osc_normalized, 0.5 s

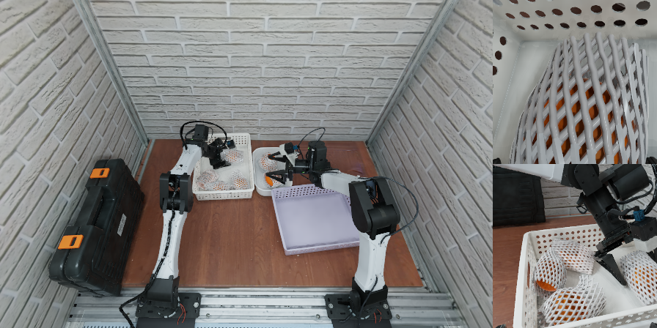R 453 -35 169, 15 98 -15, 99 -15 -2, 84. L 616 156 36, 38 -60 -70, -92 -23 -31, 88. Camera -130 58 897, 63 0 -78, 1 -100 0

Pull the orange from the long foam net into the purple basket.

[0.000, 0.000, 0.000, 0.000, 0.000, 0.000, -0.77, 0.003, 0.001, -0.001, 0.000, 0.000, 0.000, -0.91]
